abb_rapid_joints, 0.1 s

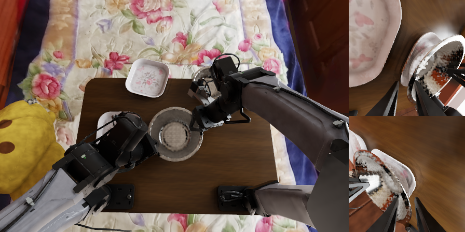R joints 19 94 55 -53 -29 -5, 217 -63 47, -19 45 -87, 34 -80 -49, 34. L joints -40 54 26 -37 9 -72, 149 77 48, 22 -38 -90, 45 -78 44, 33. Camera 86 1 609, 28 1 -96, 2 -100 -1
T_ROB_R: MoveAbsJ [18.8,94.3,55.5,-52.8,-28.7,-4.7], vmax, fine, tool0;
T_ROB_R: g_MoveTo 34.2;
T_ROB_L: MoveAbsJ [-40.4,53.5,26.5,-37.0,8.9,-72.2], vmax, fine, tool0;
T_ROB_L: g_MoveTo 33.4;

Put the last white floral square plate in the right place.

T_ROB_R: MoveAbsJ [18.7,95.7,55.6,-51.7,-29.6,-4.4], vmax, fine, tool0;
T_ROB_R: g_MoveTo 34.1;
T_ROB_L: MoveAbsJ [-40.3,53.2,26.3,-36.0,9.4,-73.0], vmax, fine, tool0;
T_ROB_L: g_MoveTo 34.2;
